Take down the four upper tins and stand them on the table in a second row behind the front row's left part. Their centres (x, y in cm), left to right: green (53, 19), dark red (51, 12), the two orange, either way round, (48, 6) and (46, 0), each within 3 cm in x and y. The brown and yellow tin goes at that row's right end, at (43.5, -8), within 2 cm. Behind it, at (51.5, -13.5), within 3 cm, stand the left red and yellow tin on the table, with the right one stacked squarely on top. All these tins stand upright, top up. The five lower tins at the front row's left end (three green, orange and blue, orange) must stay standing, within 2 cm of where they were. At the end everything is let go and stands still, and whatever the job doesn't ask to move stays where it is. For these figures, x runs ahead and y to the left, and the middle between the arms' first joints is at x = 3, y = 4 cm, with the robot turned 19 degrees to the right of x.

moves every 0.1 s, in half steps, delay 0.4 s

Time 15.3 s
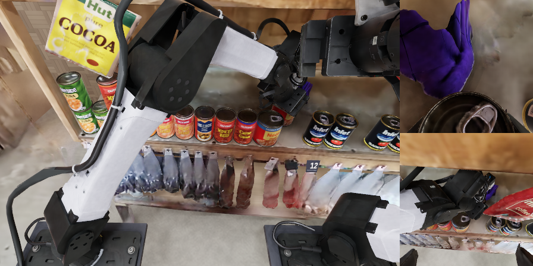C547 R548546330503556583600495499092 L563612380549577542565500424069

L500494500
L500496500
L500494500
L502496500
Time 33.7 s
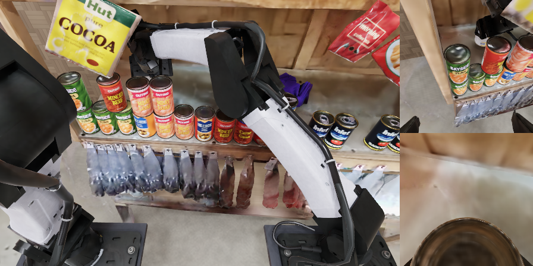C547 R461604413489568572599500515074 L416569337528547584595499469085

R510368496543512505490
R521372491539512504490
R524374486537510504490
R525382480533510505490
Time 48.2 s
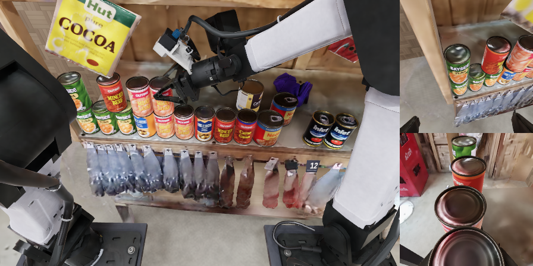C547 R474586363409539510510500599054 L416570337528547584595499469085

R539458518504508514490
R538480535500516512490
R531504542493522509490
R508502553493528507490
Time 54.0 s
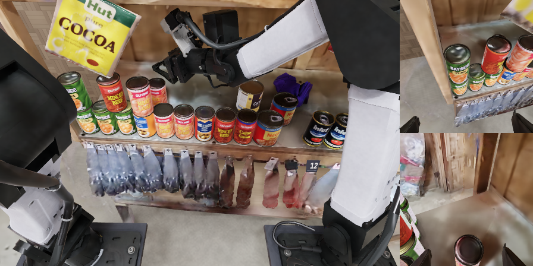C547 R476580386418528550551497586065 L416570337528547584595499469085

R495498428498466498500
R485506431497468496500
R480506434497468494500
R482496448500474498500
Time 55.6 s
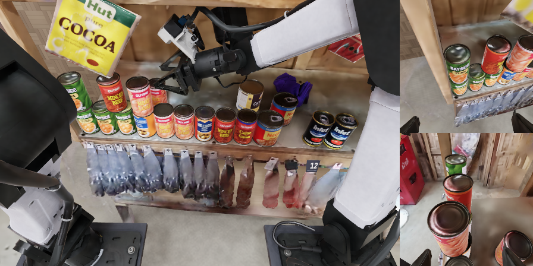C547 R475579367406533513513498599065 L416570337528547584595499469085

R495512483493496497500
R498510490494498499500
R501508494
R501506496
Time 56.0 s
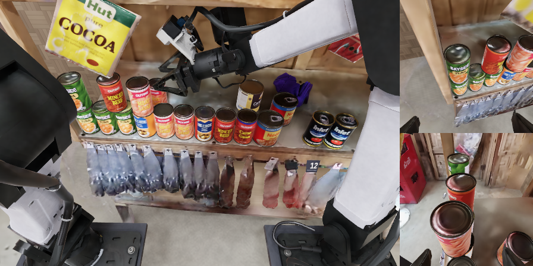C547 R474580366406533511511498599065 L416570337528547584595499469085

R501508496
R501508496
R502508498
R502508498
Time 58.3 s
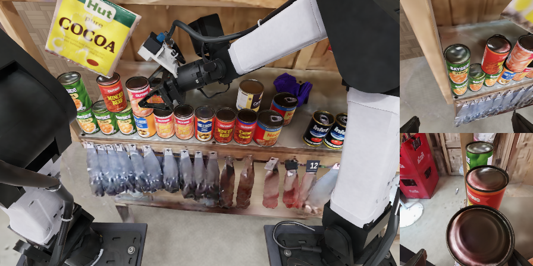C547 R465587360407537501502504600075 L416570337528547584595499469085

R481482519506504501500
R485480519506504501500
R489476518509504503500
R491478520506504501500
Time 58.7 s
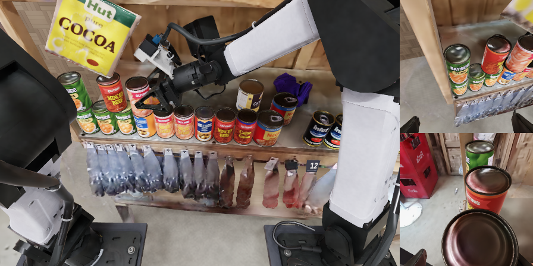C547 R463588360407537501502503600075 L416570337528547584595499469085

R493480519506504501500
R493478519506504501500
R496484515506504501500
R497492509
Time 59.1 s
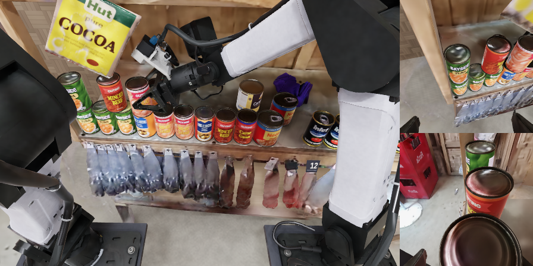C547 R461588360407537501502503600075 L416570337528547584595499469085

R499496504
R498496502
hold
hold
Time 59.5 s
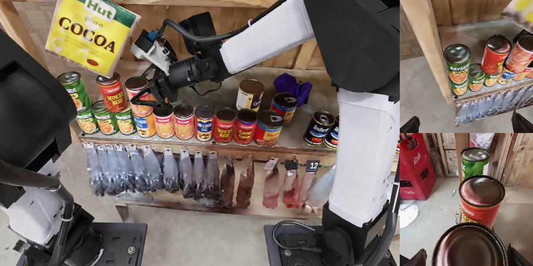C547 R461586362407536503503501600075 L416570337528547584595499469085

hold
R500474500505500503467
R500450500509500509467
R500436500511500508485
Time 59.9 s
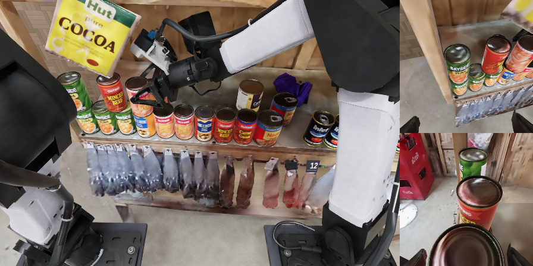C547 R460586363407537504504500600075 L416570337528547584595499469085

R502422498512500510489
R514426502510504513489
R527434506507506517489
R546446521507514517490
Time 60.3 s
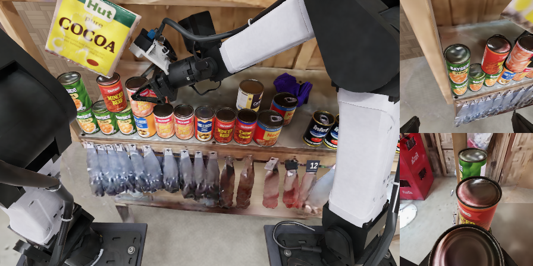C547 R460586363407537504504500600054 L416570337528547584595499469085

R564464533502520512490
R574476547499526506490
R575476555501532504490
R564472545503530504490
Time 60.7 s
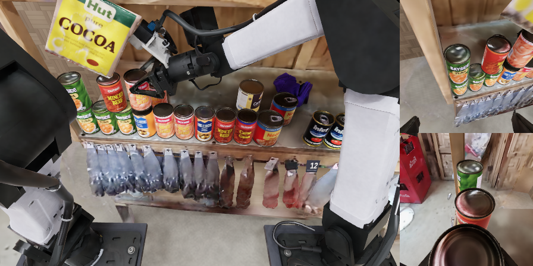C547 R461580364406533507507497600054 L416570337528547584595499469085

R564478547504534501490
R565484553504540501490
R553486540504532501490
R547508539500530498490
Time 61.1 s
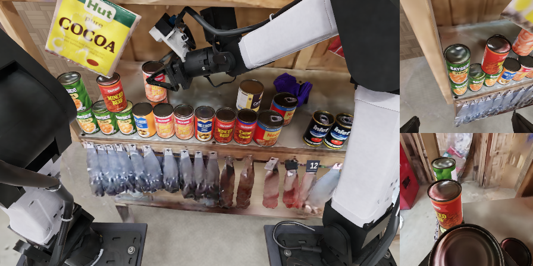C547 R471580373408532520521499598054 L416570337528547584595499469085

R540526536498528498490
R541546542495528497490
R536572547493528497490
R532594548493526497490
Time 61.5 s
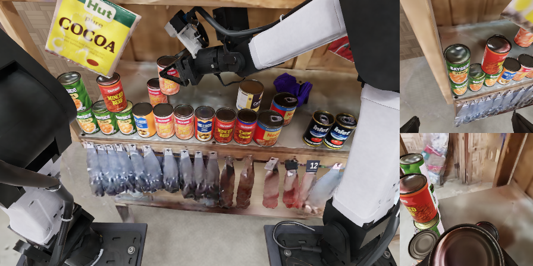C547 R478582380413534535537499593054 L416570337528547584595499469085

R525574530493520497490
R510558523496512499490
R492534524503504504490
R491522520
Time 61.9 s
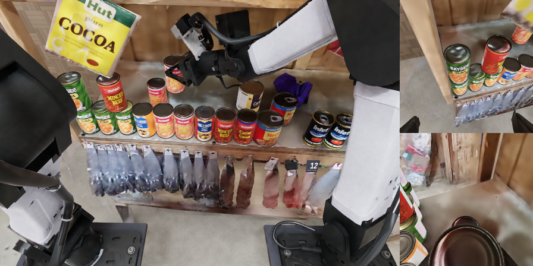C547 R481587387418534546548498588054 L416570337528547584595499469085

R492522515502500502490
R494508513504500501490
R492504513507498503490
R495506509507498503490
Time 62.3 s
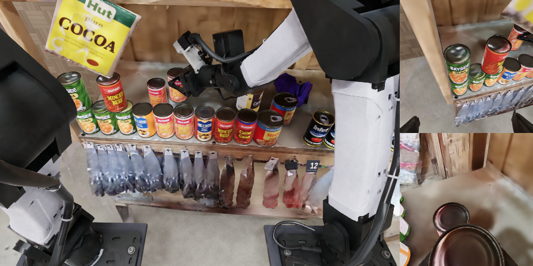C547 R482597391421536550553499585054 L416570337528547584595499469085

R495504507
R497500505504498501490
R499500504
R498502502
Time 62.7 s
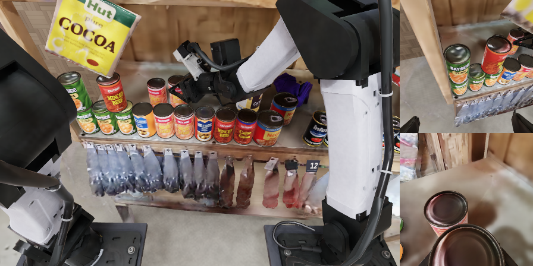C547 R481604392422538549553501585054 L416570337528547584595499469085

R499504504
R498500502
R500496502
R500496502
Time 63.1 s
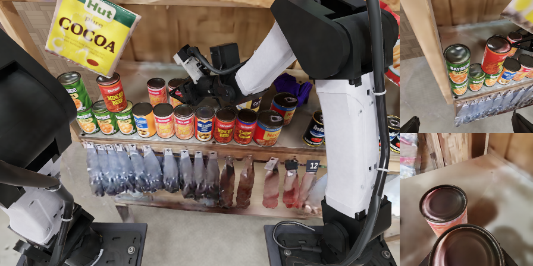C547 R481607392422539548553501585054 L416570337528547584595499469085

hold
hold
hold
hold
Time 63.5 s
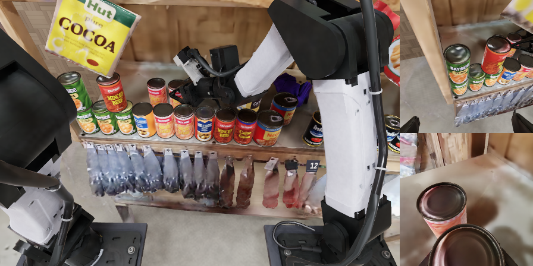C547 R481608392422538549553501585054 L416570337528547584595499469085

hold
hold
hold
hold
hold
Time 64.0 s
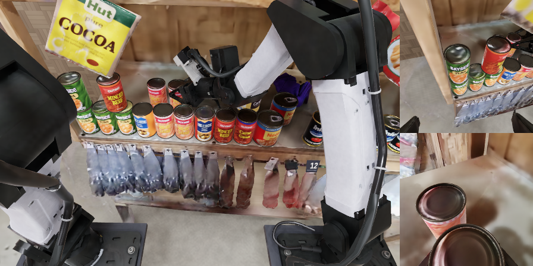C547 R481608392421538549553500585054 L416570337528547584595499469085

hold
hold
hold
R497476505505500503514
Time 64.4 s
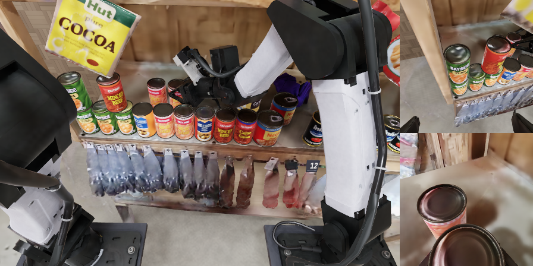C547 R481607392421537549552500585054 L416570337528547584595499469085

R494450511509502505512
R496434511509502505508
R498420510509502505500
R500412510509502505500
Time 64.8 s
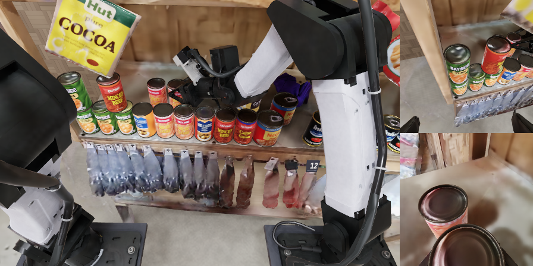C547 R480607392421537549552500585056 L416570337528547584595499469085

R499416508507502503500
R503436491500502502500
R505450477
R496444462501500504500
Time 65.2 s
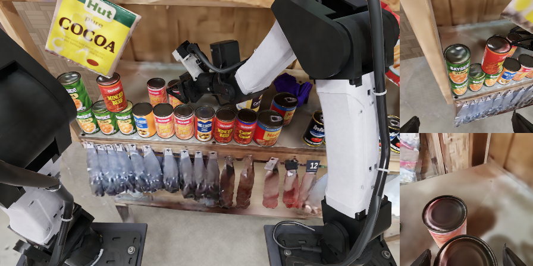C547 R480602393420534549552498586066 L416570337528547584595499469085

R489444445499494506500
R473452431497484509500
R464460425498474510500
R468476436497476507500
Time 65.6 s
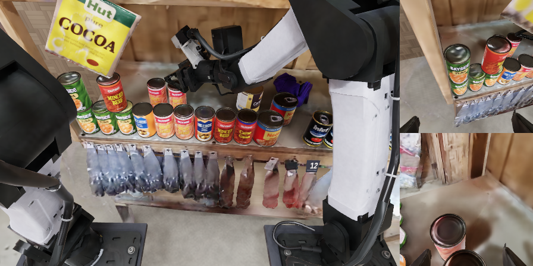C547 R480592393419531550552496586066 L416570337528547584595499469085

R456490440495468509500
R447498444497464509500
R452502455497470507500
R453512461495472505500
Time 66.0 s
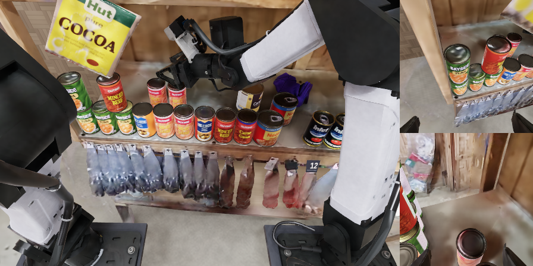C547 R475584384414526543544495590066 L416570337528547584595499469085

R459512468495476505500
R459510470495478505500
R463510471494482503500
R475508482494488501500
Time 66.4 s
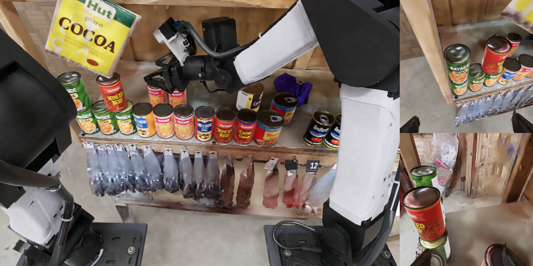C547 R468582377407522528528497596066 L416570337528547584595499469085

R478508487496490501500
R481508493496492501500
R478512491494494499500
R478514489494494499500
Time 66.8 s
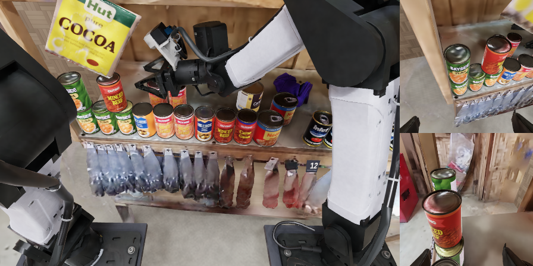C547 R462583372403519517517498598066 L416570337528547584595499469085

R478512491494494499500
R478512491494494499500
R483510497496496499500
R488510498
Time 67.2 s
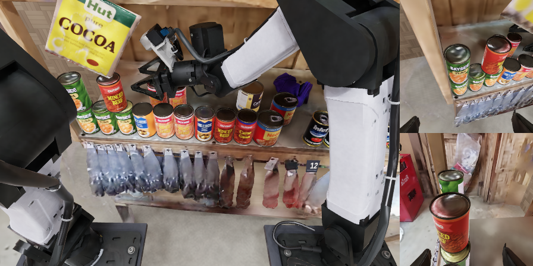C547 R460583370402518513513498599066 L416570337528547584595499469085

R492510501
R494510501
R492510501
R494510501
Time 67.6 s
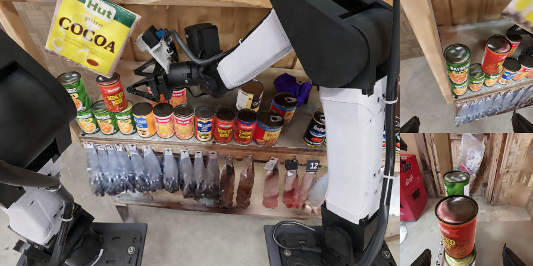C547 R458584369402518510509498600066 L416570337528547584595499469085

R494510501
R498508502
R498506502
R500504502
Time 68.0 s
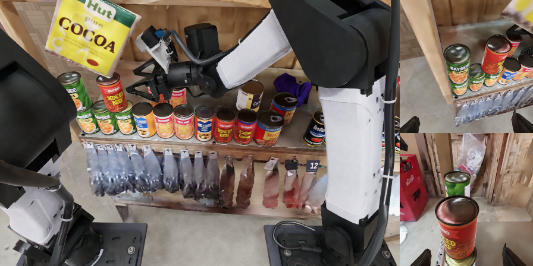C547 R457584369402517509509498600066 L416570337528547584595499469085

hold
hold
hold
hold
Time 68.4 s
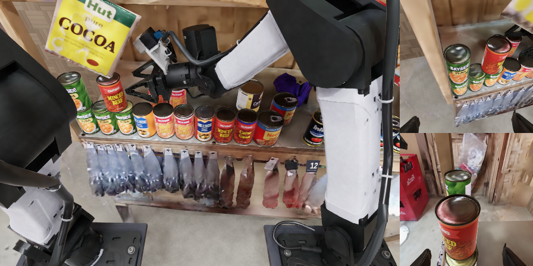C547 R456585369402518509509499600066 L416570337528547584595499469085

R483504495498496502509
R466506489498492502509
R453506487500492502505
R456500491502494502500
R465496495
R474496500
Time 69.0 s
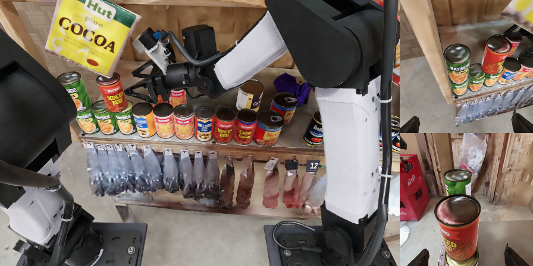C547 R456585369402518508509500600070 L416570337528547584595499469085

R482500503
R484502502
R485502504
R484502502
